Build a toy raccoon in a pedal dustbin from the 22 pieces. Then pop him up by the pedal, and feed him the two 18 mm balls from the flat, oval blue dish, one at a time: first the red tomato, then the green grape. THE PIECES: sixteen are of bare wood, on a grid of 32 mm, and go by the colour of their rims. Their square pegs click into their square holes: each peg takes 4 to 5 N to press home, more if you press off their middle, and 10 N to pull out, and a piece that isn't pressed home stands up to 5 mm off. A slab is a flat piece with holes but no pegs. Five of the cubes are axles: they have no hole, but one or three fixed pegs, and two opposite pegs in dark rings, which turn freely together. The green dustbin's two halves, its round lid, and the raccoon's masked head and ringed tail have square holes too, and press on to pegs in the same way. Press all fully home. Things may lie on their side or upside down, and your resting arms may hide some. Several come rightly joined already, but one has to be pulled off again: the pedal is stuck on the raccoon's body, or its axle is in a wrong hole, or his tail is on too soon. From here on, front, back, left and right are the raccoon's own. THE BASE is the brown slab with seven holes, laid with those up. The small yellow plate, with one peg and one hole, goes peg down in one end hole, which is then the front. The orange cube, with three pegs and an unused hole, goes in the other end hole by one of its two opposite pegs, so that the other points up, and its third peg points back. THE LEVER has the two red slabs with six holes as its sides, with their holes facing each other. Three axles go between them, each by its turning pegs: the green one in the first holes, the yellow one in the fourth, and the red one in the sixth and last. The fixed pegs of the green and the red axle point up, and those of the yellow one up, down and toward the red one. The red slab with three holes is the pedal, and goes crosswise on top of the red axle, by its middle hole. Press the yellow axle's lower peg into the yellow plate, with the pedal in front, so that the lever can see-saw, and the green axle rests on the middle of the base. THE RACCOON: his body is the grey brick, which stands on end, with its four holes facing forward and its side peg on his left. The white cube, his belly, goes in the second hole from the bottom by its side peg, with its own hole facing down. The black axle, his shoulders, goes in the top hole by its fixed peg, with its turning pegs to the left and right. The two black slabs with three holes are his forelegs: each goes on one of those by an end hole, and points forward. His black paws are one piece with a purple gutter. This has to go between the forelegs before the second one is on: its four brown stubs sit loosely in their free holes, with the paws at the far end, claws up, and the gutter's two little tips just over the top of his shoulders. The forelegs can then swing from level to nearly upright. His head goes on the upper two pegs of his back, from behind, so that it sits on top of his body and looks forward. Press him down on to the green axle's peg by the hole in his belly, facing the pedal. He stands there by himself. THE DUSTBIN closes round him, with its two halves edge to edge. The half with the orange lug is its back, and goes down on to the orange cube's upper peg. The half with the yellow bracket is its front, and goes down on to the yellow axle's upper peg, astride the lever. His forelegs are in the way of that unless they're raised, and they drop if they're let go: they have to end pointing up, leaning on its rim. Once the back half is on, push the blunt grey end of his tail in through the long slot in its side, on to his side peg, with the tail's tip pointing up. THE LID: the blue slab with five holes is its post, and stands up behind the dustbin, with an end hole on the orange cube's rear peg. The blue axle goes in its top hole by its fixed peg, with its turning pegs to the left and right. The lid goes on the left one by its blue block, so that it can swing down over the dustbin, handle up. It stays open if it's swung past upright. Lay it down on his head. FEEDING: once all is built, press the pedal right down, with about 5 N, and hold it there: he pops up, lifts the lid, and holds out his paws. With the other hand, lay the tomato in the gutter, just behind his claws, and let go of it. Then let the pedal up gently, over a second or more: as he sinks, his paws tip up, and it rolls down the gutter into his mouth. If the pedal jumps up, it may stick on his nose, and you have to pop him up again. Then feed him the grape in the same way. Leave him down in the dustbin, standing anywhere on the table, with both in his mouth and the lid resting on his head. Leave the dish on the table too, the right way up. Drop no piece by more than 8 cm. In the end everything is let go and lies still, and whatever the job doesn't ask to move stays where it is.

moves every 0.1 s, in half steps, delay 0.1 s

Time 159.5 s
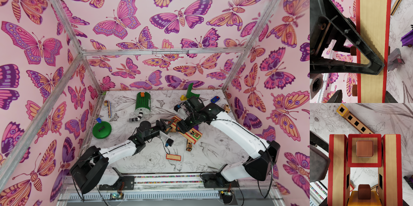C552 R534674346463591519573516566067 L524670349588511546498598482051

R499492502 L499510498
R499492502 L499510498
R499492502 L500510500
R499492502 L499510498
R501492502 L499512498
R499492502 L499510498
R499492502 L499512498
R499492502 L499512498
R499492502 L499510498
R499492502 L499510498
R499492502 L499510498
R501492502 L499512498
R501492502 L499512498
R500492500 L499512498
R500494500 L499512498
R500494500 L499512498
R500494500 L500512500
R500494500 L499512498
R498494501 L499512498
R498494501 L499512498
R498494501 L499510498
R498494501 L500510500
R498494501 L500510500
R498494501 L502512499
R500494500 L502512499
L502512499
L500512500
